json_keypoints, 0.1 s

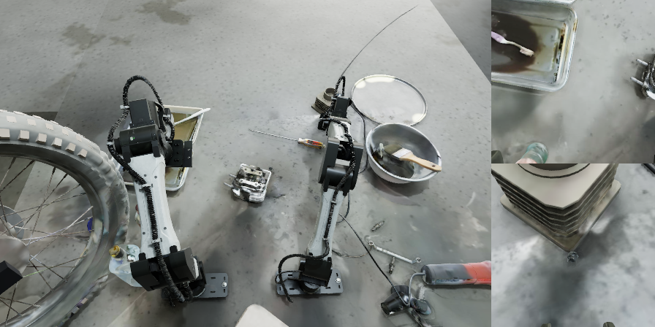R 612 -349 58, 69 -19 -70, -27 -96 0, 32. L 276 216 315, 48 -1 -88, -3 -100 0, 94. Camera -190 20 968, 56 -1 -83, -3 -100 -1
{"right": {"points": [529.4, -326.2, 142.4, 619.0, -324.5, 58.4, 604.8, -374.2, 58.3]}, "left": {"points": [218.7, 216.9, 420.3, 274.8, 158.7, 314.9, 278.0, 272.6, 315.3]}}

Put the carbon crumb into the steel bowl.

{"right": {"points": [536.8, -326.3, 128.6, 628.4, -325.4, 46.8, 614.2, -375.4, 46.9]}, "left": {"points": [218.6, 216.9, 420.4, 274.8, 158.7, 314.9, 277.9, 272.6, 315.4]}}
